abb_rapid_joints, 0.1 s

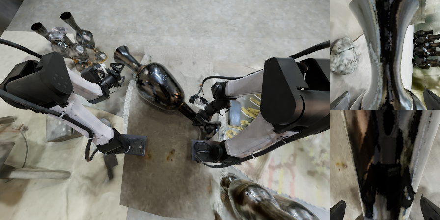R joints 1 112 41 -40 -27 -59, 171 -145 97, -33 45 -83, 73 -44 -52, 91. L joints 27 120 37 50 47 -55, 413 304 166, 85 -37 -37, 26 -32 91, 92. Camera 50 1 709, 25 6 -97, 8 -100 -4
T_ROB_R: MoveAbsJ [1.0,112.3,40.5,-39.6,-26.8,-59.4], vmax, fine, tool0;
T_ROB_R: g_MoveTo 91.0;
T_ROB_L: MoveAbsJ [27.5,119.6,36.6,50.4,46.6,-54.5], vmax, fine, tool0;
T_ROB_L: g_MoveTo 91.7;

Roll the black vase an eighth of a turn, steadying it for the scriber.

T_ROB_R: MoveAbsJ [-0.7,110.1,43.2,-44.3,-26.9,-59.0], vmax, fine, tool0;
T_ROB_R: g_MoveTo 91.3;
T_ROB_L: g_MoveTo 91.8;
